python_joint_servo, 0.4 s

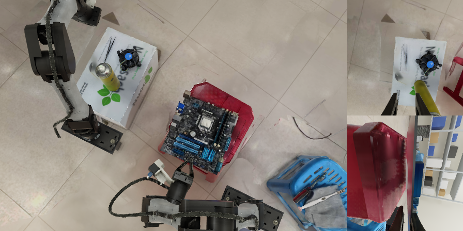R joints 113 121 60 -78 64 52, 53 -50 525, 96 6 -29, 29 1 96, 10. L joints 29 112 79 -42 6 21, 372 498 505, 27 2 -96, 13 -99 1, 26. Camera -23 -29 1552, 18 9 -98, 44 -90 0
right.servo_j([1.972, 2.109, 1.055, -1.368, 1.125, 0.907])
right.gripper.move(0.010)
left.servo_j([0.506, 1.961, 1.377, -0.740, 0.104, 0.360])
left.gripper.move(0.026)

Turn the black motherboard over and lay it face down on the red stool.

right.servo_j([1.917, 1.899, 1.039, -1.327, 1.094, 0.655])
right.gripper.move(0.000)
